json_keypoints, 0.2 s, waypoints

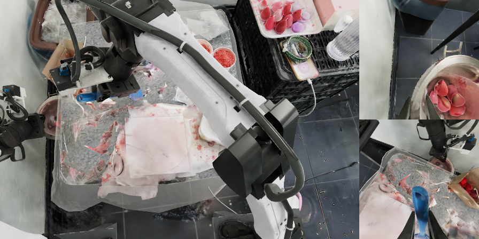R 335 123 179, -20 57 -80, 91 40 6, 15. L 371 355 -52, 58 -9 -81, 3 -99 13, 17. Camera 118 1 682, 28 -8 -96, -10 -99 5
{"right": {"points": [359.1, 55.2, 275.4, 319.3, 115.9, 178.2, 351.6, 130.3, 180.4]}, "left": {"points": [301.5, 364.9, 45.7, 371.2, 336.1, -49.6, 369.9, 373.2, -54.4]}}

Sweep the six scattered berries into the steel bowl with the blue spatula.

{"right": {"points": [350.0, 56.9, 279.8, 318.9, 116.3, 179.8, 336.8, 125.0, 181.4]}, "left": {"points": [301.6, 365.0, 45.8, 371.1, 344.6, -50.4, 370.4, 365.0, -53.1]}}
